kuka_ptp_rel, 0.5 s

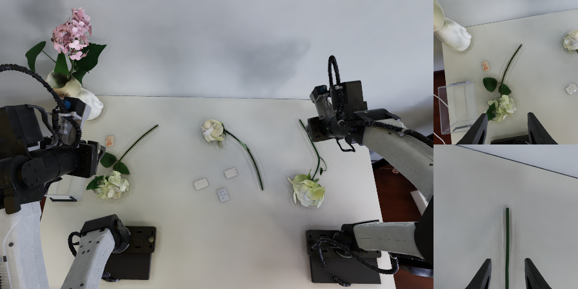R joints 10 87 51 -32 -2 -5, 326 -249 70, 37 9 -93, 26 -97 0, 37. L joints 15 49 65 -77 12 21, 186 325 240, 51 -8 -86, -15 -99 0, 45. Camera -1 48 786, 35 0 -94, 2 -100 1

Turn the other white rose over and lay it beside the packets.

R: PTP_REL {A1 0.04, A2 0.05, A3 -0.17, A4 0.21, A5 0.01, A6 0.06}
R: GRIP(37.8)
L: GRIP(45.4)
